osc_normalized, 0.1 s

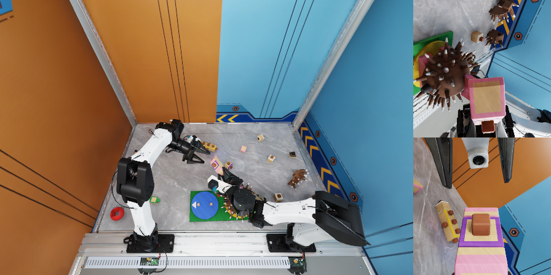R 249 -10 205, 93 37 -7, 28 -56 78, 31. L 308 67 232, -21 -88 -43, 25 -48 84, 56. Camera -124 56 884, 65 0 -76, 0 -100 -1

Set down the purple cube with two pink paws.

[0.001, 0.003, -0.014, 0.026, 0.012, -0.029, 1.00, -0.018, -0.032, 0.002, 0.057, -0.007, -0.005, -0.17]
